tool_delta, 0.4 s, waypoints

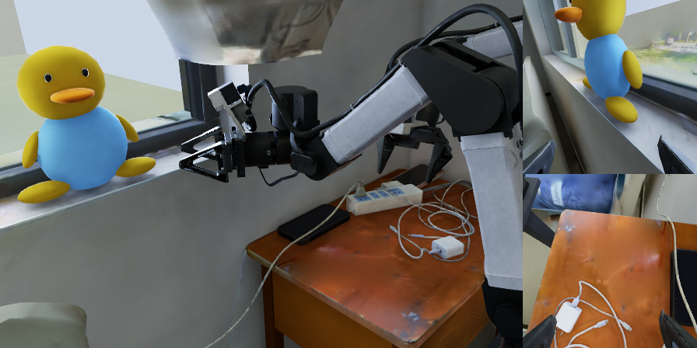R 263 351 808, -41 77 -48, -76 1 65, 92. L -132 254 693, -99 -1 -12, -12 8 99, 91. Camera 516, -2 39 92, 100 5 0

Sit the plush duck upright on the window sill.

R500500500500500500500 L529485499501505493501
